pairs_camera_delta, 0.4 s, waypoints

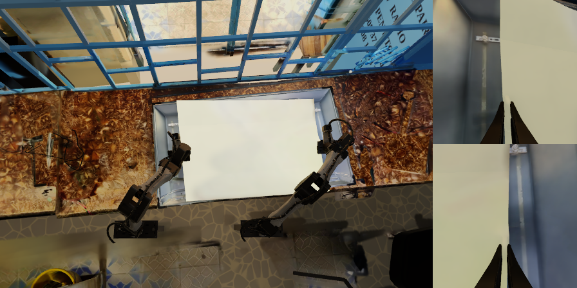R 547 -4 1681, -10 -24 97, 99 -6 8, 9. L -176 25 1625, 6 -38 92, 99 -11 -11, 11. Camera 1656, 5 -25 -97

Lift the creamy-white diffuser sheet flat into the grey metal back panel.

R: position x=-11 y=-31 z=+8 rotation rx=+6.8 ry=-2.7 rz=-0.6 grip=-9 | L: position x=-10 y=+15 z=+8 rotation rx=-2.1 ry=-3.2 rz=-0.9 grip=-11
